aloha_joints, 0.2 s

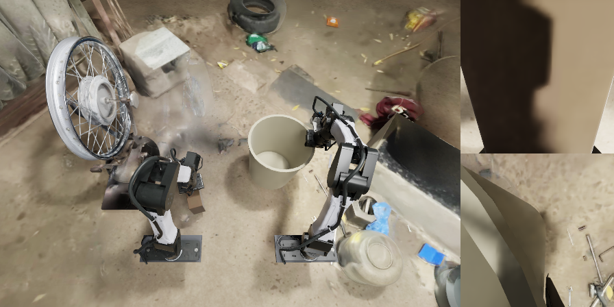R joints -13 119 88 -50 -14 -10, 429 -307 299, 23 20 -95, -1 -98 -21, 13. L joints -11 107 39 -14 -5 -27, 277 213 182, 17 7 -98, 28 -96 -2, 61. Camera -98 26 1213, 47 1 -88, 0 -100 -1
[-0.197, 1.865, 0.677, -0.244, -0.091, -0.465, 0.67, -0.232, 2.068, 1.541, -0.866, -0.239, -0.171, 0.14]

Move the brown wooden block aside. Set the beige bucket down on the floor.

[-0.337, 1.733, 0.559, -0.213, -0.032, -0.219, 0.22, -0.149, 1.995, 1.543, -0.827, -0.334, -0.068, 0.00]
